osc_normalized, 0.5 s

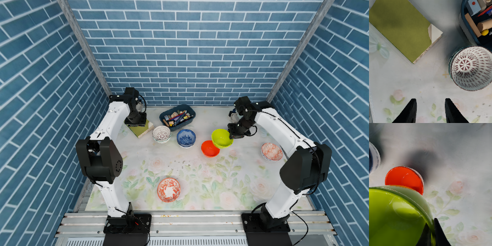R 359 -194 171, 11 18 -98, 13 -98 -16, 6. L 439 299 179, 29 0 -96, -1 -100 0, 38. Camera -55 63 796, 63 -1 -77, -1 -100 1

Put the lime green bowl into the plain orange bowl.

[0.020, 0.147, -0.100, 0.006, -0.003, 0.038, 1.00, 0.000, 0.000, 0.000, 0.000, 0.000, 0.000, 0.18]
